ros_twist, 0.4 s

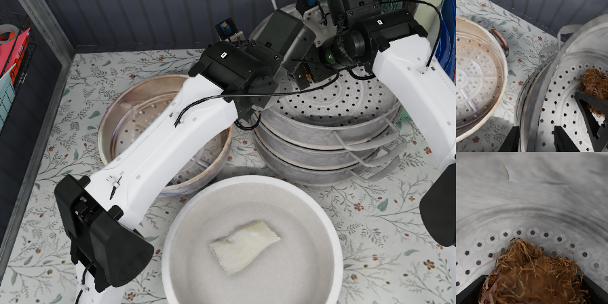R 543 -75 180, 50 33 -80, 54 -84 -1, 92. L 448 34 226, 62 7 -78, 39 -89 23, 37. Camera 3 1 793, 48 11 -87, 6 -99 -10

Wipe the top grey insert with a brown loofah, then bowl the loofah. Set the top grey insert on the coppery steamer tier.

right_twist: {linear: {x: 0.000, y: 0.000, z: -0.002}, angular: {x: 0.00, y: 0.00, z: 0.00}}
right_gripper: {position: 0.093}
left_twist: {linear: {x: 0.000, y: 0.000, z: 0.000}, angular: {x: 0.00, y: 0.00, z: 0.00}}
left_gripper: {position: 0.038}
